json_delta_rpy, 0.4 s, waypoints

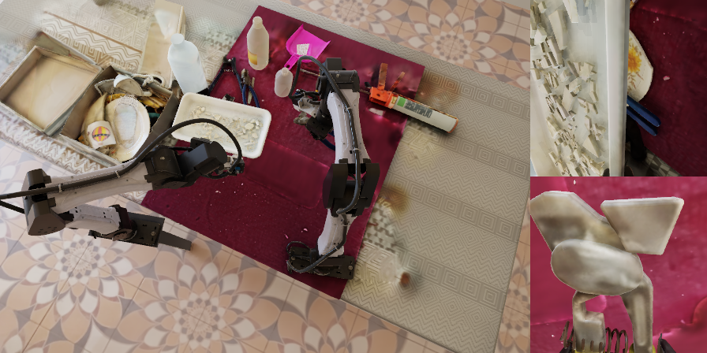R 375 -241 148, -1 0 -100, 87 -50 -1, 48. L 256 63 184, 68 -8 -73, -72 6 -69, 5. Camera -49 -138 1015, 28 4 -96, 17 -99 0

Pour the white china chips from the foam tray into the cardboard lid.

{"right": {"rotation": {"roll": 0.0, "pitch": -0.1, "yaw": 0.0}, "grip": 0.05}, "left": {"position": {"x": 42.3, "y": 101.5, "z": 51.3}, "rotation": {"roll": 1.8, "pitch": 2.2, "yaw": 10.7}, "grip": 0.03}}
